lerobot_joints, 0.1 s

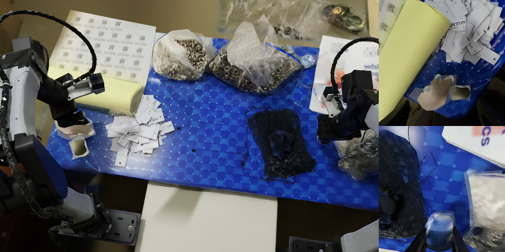R joints 5 101 70 -55 -2 -6, 326 -279 68, 6 4 -100, 19 -98 -3, 31. L joints 26 93 76 -72 15 86, 280 400 142, 13 -22 -97, -87 -50 0, 85. Camera -15 56 900, 35 6 -93, 14 -99 -1
{"right_j1.pos": 4.7, "right_j2.pos": 101.3, "right_j3.pos": 69.7, "right_j4.pos": -54.7, "right_j5.pos": -2.3, "right_j6.pos": -6.3, "right_grip.pos": 33, "left_j1.pos": 26.5, "left_j2.pos": 93.2, "left_j3.pos": 76.1, "left_j4.pos": -71.8, "left_j5.pos": 14.8, "left_j6.pos": 86.1, "left_grip.pos": 91}

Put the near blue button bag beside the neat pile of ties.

{"right_j1.pos": 9.4, "right_j2.pos": 80.7, "right_j3.pos": 51.0, "right_j4.pos": -50.4, "right_j5.pos": 1.5, "right_j6.pos": 11.6, "right_grip.pos": 0, "left_j1.pos": 26.5, "left_j2.pos": 93.2, "left_j3.pos": 76.1, "left_j4.pos": -71.8, "left_j5.pos": 14.8, "left_j6.pos": 86.1, "left_grip.pos": 91}
